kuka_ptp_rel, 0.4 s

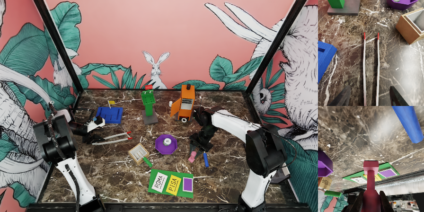R joints 24 107 77 -72 -27 65, 234 -113 93, -35 33 -87, -69 -72 1, 24. L joints 28 120 81 -65 46 107, 353 352 70, 17 -71 -68, -97 -26 3, 59. Camera -129 65 887, 64 -1 -77, 0 -100 2

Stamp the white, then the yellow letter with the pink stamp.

R: PTP_REL {A1 0.25, A2 1.26, A3 -2.25, A4 2.99, A5 0.19, A6 -0.13}
R: GRIP(11.7)
L: GRIP(59.9)
